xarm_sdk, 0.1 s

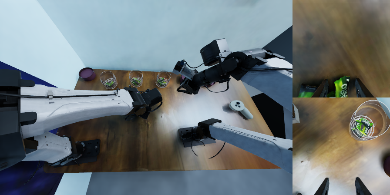R 227 -226 143, 26 32 -91, 76 -65 -1, 43. L 158 -14 14, 18 -10 -98, -54 -84 -1, 45. Camera 6 7 520, 42 -11 -90, -12 -99 6
right.set_servo_cartesian([227.5, -225.7, 142.6, -179.4, -24.6, 49.3])
right.set_gripper_position(382)
left.set_servo_cartesian([158.1, -14.0, 14.2, -179.6, -11.8, -32.7])
left.set_gripper_position(400)

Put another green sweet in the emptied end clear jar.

right.set_servo_cartesian([227.6, -225.9, 142.6, -179.4, -24.6, 49.3])
right.set_gripper_position(385)
left.set_servo_cartesian([143.1, -2.6, 13.2, -180.1, -11.8, -32.1])
left.set_gripper_position(396)
